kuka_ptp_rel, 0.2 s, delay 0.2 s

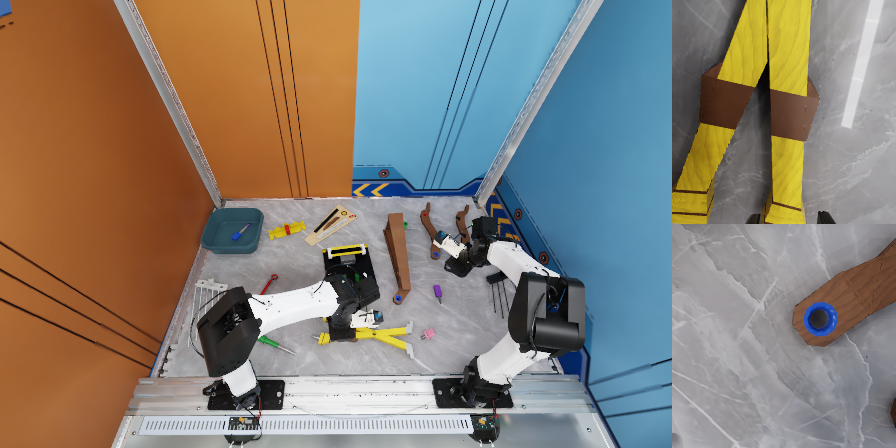R joints -10 95 63 -36 -12 -51, 368 -330 68, 38 15 -91, 67 -73 16, 44. L joints -60 96 68 -61 0 24, 148 49 64, 0 1 -100, -100 -9 0, 26. Camera -129 51 876, 64 1 -76, 0 -100 -1

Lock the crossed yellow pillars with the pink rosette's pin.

R: PTP_REL {A1 -1.58, A2 1.24, A3 1.98, A4 -7.15, A5 -2.04, A6 -7.93}
R: GRIP(43.6)
L: GRIP(25.7)
